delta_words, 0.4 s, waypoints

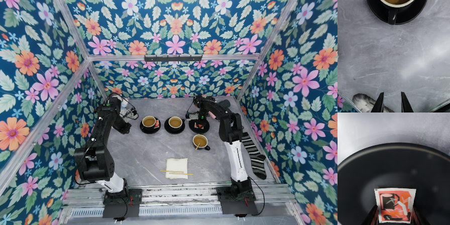R 235 850 581, 0 100 -4, 21 4 98, 44. L -251 703 437, 12 98 16, 81 0 -59, 21. Camera 876, 0 77 64, 100 0 0

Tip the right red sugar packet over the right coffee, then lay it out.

R up 33 away 3 tipaway 0 close 5 L right 0 open 1
